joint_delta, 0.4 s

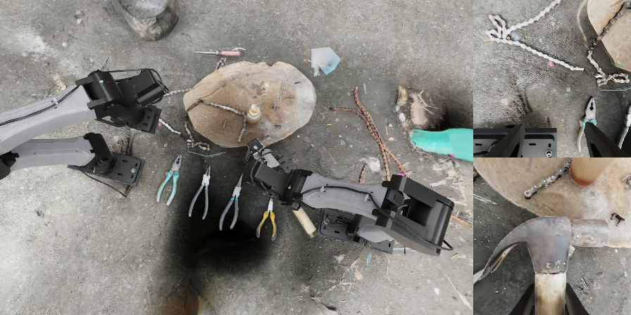R joints 80 89 38 -16 24 25, 112 -84 29, 45 27 -85, 73 -67 17, 28. L joints -45 59 44 -69 -5 -44, 129 269 109, 13 0 -99, -1 -100 0, 63. Camera -97 -49 979, 21 6 -98, 26 -97 0

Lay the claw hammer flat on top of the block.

R428385668302413313472 L500500500500500500501
